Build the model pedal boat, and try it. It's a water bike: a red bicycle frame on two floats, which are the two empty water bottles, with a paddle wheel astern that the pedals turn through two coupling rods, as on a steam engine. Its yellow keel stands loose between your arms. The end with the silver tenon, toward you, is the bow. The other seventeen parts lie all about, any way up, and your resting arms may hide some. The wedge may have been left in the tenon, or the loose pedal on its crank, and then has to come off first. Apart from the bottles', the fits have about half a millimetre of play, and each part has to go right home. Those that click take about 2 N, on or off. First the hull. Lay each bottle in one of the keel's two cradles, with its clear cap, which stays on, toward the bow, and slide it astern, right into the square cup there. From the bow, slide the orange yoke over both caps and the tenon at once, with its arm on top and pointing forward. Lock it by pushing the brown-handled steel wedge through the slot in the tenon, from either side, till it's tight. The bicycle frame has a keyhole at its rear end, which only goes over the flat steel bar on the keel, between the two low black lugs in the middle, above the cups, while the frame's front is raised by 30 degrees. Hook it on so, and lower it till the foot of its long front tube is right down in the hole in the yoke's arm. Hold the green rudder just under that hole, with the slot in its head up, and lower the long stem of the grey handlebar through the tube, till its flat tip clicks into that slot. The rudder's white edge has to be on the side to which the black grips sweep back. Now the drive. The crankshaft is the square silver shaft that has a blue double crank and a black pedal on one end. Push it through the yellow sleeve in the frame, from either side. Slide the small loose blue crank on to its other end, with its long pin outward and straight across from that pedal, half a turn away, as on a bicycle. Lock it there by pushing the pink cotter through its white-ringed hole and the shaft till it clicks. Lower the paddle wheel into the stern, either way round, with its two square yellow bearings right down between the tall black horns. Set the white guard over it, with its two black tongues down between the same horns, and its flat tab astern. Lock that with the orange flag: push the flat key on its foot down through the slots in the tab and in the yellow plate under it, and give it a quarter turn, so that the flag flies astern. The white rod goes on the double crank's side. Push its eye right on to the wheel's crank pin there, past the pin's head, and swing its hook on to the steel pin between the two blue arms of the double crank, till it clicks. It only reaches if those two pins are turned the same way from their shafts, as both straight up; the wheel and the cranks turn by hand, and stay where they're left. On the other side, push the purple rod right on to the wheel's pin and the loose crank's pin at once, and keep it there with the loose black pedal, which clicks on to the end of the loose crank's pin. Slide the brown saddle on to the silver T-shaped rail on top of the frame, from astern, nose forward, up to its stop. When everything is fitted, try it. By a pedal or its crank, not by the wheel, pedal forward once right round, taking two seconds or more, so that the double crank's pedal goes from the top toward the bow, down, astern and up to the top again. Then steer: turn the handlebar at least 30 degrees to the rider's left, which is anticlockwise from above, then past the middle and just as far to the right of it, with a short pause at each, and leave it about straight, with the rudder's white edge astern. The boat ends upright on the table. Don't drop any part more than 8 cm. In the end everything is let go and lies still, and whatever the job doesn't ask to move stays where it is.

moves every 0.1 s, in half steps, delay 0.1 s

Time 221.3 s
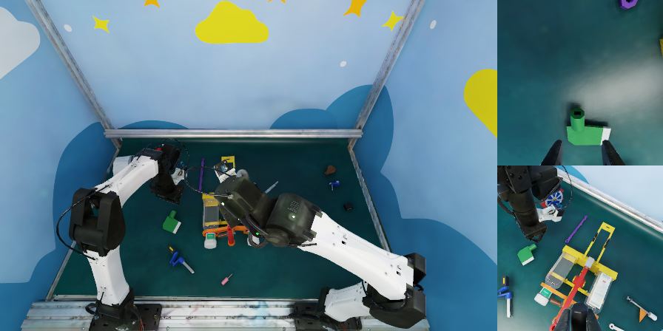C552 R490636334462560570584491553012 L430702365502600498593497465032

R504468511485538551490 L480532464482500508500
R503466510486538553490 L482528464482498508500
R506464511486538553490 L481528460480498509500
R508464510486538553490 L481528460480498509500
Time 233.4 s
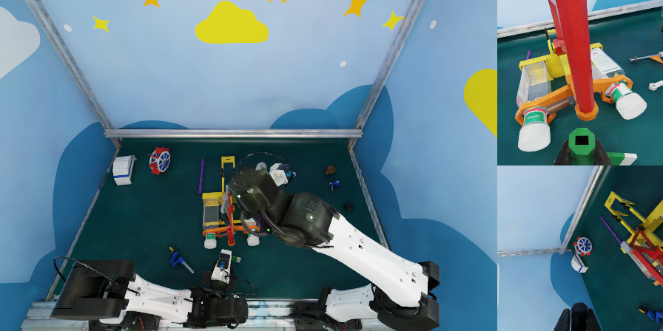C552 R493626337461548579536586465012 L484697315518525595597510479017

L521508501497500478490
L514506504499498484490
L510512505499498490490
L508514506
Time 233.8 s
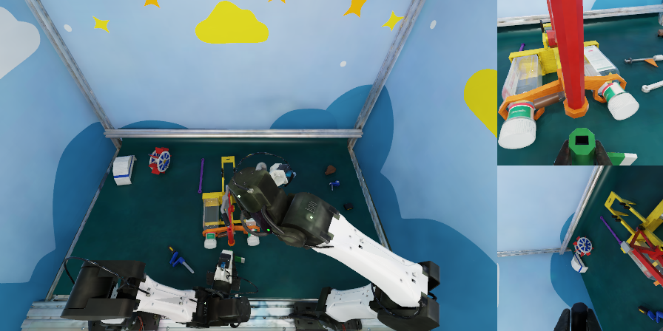C552 R493626337461548579536586465012 L486700315519525595598502479017

L508512506500500494490
L508510506
L508506504
L507500502
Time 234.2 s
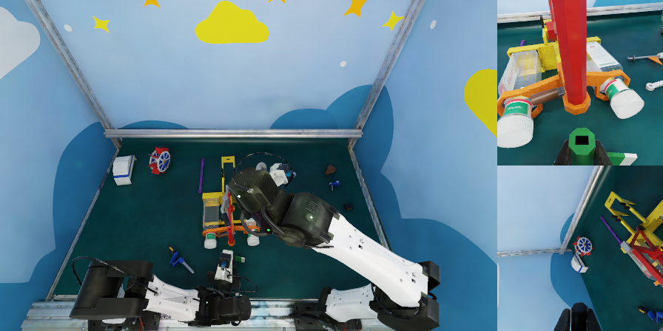C552 R493626337461548579536586465012 L486702316519525595598502480017

L508496499
L506496498
L506496498
L506496498
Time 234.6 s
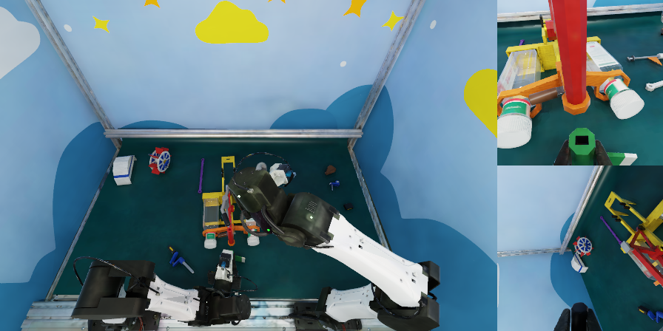C552 R493626337461548579536586465012 L487703316519525595598501480017

L506498498
L504498499
hold
hold
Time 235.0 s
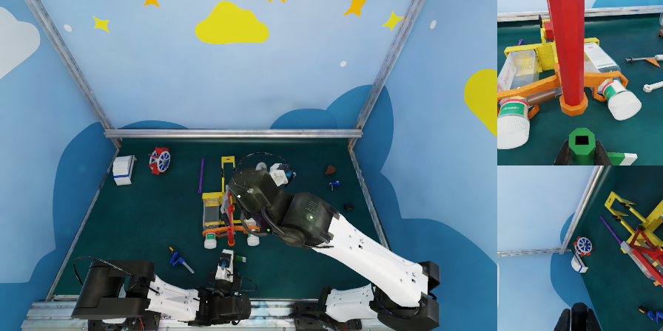C552 R493626337461548579536586465012 L487702316520524595598500480017

hold
R497504499499496498490 L501502504
R497508497496490495490 L503504510
R497512499497494497490 L502506512
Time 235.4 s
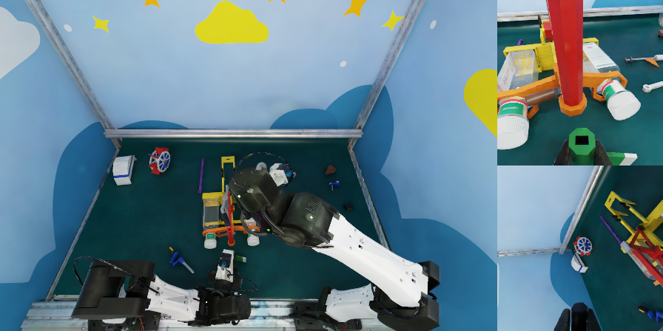C552 R493626337460548578537586465012 L488702316520524595598499480017

R501512502497498499490 L498510513
R502510499 L499508509
R502504499 L501504504
L505500503
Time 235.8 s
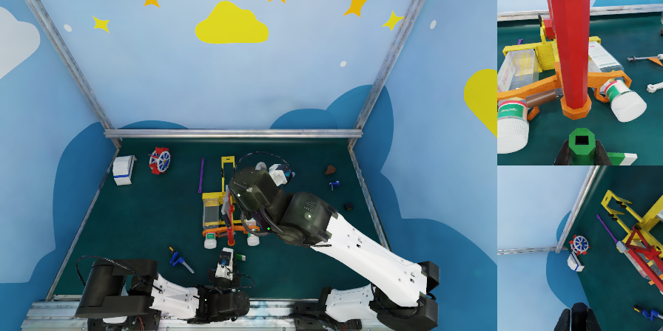C552 R493628337460550577539585464012 L487704318520524595598500480017

R501496497
R501496497
R501496497
R501494497
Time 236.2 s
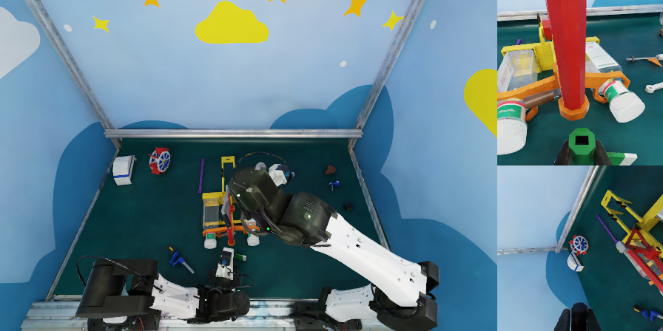C552 R493629337460550577539585464012 L487704318520524595598500480017

R501494497
R501494497
R502494499
R502494499
R502496499
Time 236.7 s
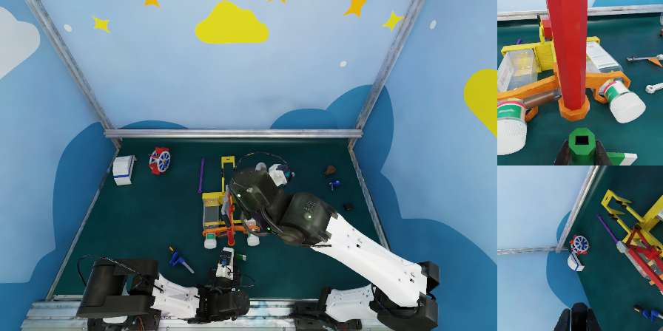C552 R493628337460550577538585465012 L487704318520524595598499480017

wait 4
R500502500
hold
R500506500
R500508500
R500512500
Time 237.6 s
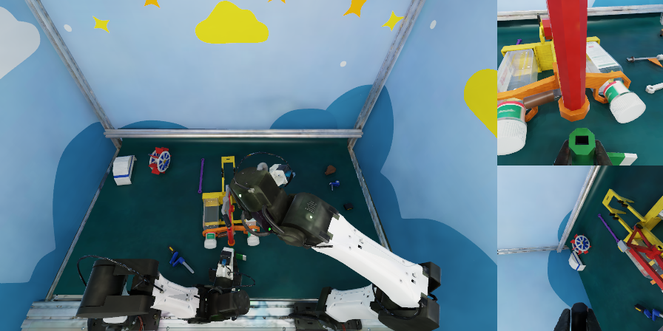C552 R493628337460549577538586465012 L487704318520524595598499480017

R498512501
R498512501
R500510500
R500506500
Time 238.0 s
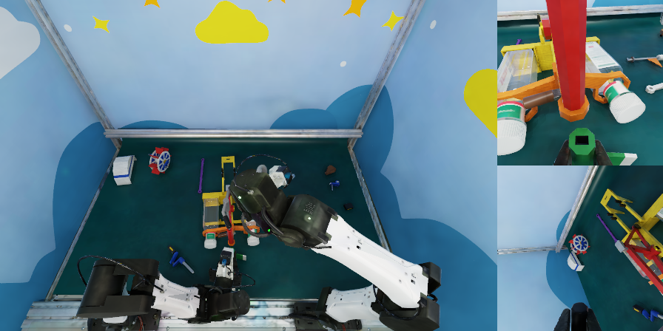C552 R493630337460550577538585465012 L488704318520524595598499480017

hold
hold
hold
hold
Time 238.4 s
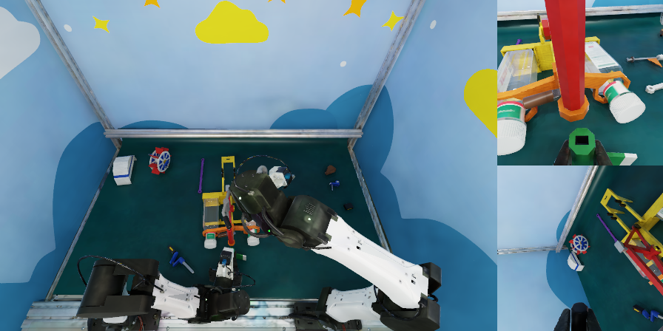C552 R493630337460549577538586465012 L488704318520524595598499480017

hold
hold
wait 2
R498504501502500499490 L502498506
R496508501 L504496513501500496490
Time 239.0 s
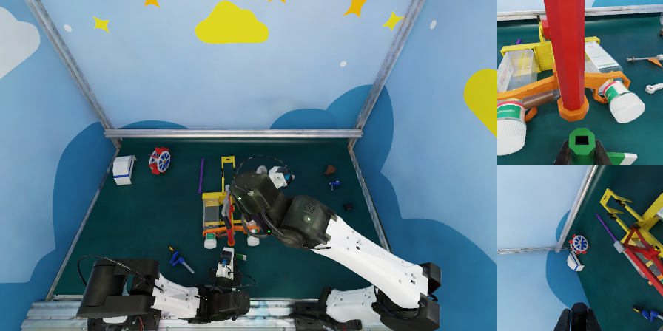C552 R493631337460550577538586465012 L488704318520524595598500480017

R494512502 L504496518
R492512502 L502496520
R495520504 L500498519
R495528504 L495500518
